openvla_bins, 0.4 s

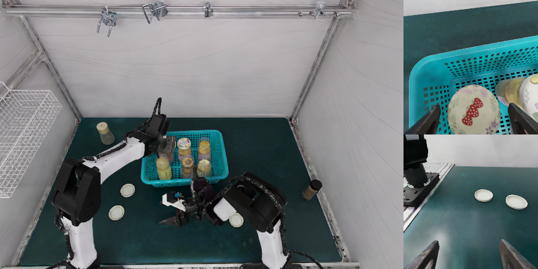R -142 286 834, -96 26 12, -12 -74 66, 71. L -162 36 963, 4 2 100, 100 9 -4, 77. Camera 895, 1 -65 -76

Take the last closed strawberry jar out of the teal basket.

128 128 128 128 128 128 195 131 125 127 131 131 124 210
